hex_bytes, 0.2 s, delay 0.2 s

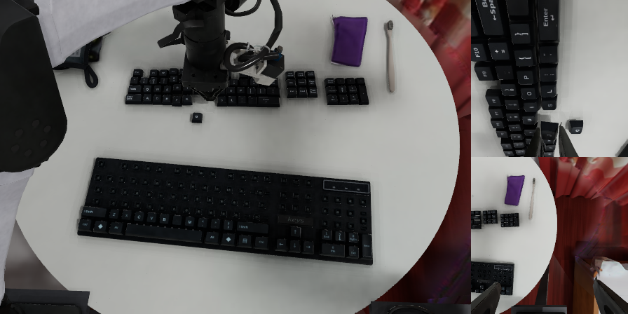R 349 240 243, -1 89 46, 100 3 -4, 92. L -51 497 352, -2 100 -1, -4 -1 -100, 16. Camera 535, -2 91 42, 100 2 0

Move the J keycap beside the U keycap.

8008008008008008000007FB804807800800800DB8
